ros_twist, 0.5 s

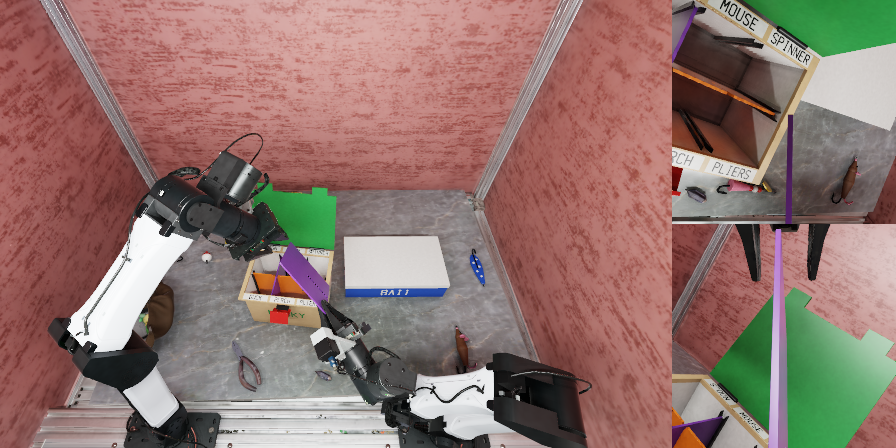R 184 -36 257, 80 55 26, 35 -77 53, 3. L 286 64 339, 32 -42 -85, 35 -78 52, 39. Camera -117 -56 892, 63 0 -77, 0 -100 1

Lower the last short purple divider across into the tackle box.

right_twist: {linear: {x: -0.001, y: -0.001, z: 0.004}, angular: {x: 0.02, y: -0.01, z: 0.01}}
right_gripper: {position: 0.000}
left_twist: {linear: {x: 0.000, y: 0.000, z: 0.000}, angular: {x: 0.00, y: 0.00, z: 0.00}}
left_gripper: {position: 0.040}
